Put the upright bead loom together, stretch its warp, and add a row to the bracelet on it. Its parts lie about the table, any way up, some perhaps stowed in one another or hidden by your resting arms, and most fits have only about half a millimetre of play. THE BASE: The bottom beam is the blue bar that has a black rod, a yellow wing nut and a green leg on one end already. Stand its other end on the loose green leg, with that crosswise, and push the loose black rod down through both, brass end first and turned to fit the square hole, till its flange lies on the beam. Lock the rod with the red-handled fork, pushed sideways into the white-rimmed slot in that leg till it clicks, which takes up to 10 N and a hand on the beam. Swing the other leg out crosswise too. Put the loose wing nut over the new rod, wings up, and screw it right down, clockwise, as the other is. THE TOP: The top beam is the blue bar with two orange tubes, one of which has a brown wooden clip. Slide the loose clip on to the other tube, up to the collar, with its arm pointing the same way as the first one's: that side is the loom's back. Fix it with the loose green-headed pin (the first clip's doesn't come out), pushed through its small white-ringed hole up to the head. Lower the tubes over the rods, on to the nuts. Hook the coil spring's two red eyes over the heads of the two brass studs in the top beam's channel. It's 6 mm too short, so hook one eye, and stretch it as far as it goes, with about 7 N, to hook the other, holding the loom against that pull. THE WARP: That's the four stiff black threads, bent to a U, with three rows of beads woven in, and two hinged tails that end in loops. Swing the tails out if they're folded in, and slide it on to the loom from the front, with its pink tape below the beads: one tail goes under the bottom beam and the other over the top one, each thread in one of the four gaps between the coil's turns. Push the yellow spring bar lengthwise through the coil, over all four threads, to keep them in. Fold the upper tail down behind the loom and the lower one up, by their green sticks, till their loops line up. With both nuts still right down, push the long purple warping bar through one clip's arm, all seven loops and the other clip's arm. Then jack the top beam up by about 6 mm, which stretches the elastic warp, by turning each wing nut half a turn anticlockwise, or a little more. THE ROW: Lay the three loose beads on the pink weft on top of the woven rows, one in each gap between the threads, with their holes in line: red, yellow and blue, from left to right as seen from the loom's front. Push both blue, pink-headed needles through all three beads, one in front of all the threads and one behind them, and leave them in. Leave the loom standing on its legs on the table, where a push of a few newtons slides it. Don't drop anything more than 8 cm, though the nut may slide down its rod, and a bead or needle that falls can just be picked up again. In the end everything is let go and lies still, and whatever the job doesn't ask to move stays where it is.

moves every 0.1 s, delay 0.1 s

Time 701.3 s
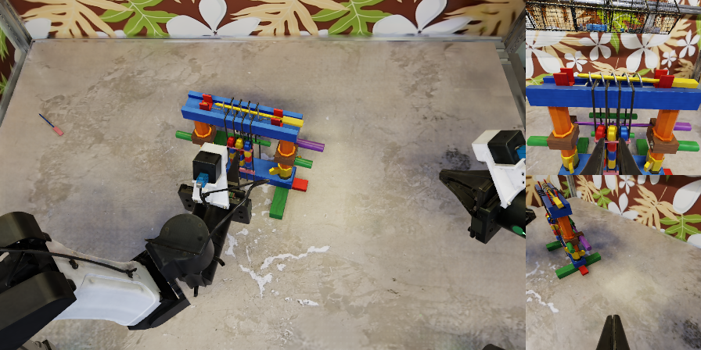C562 R568639320439541568575500566000 L491642331523501597597498477013

L500503500
L500503500
L500503500
L501503500
L500503500
L500502500
L500502500
L500502500
L500502500
L500502500
L500502500
L485500503497498500500
L470499506496496500500
L458496507494495499500
L465498505495496499500
L468503505492496499500
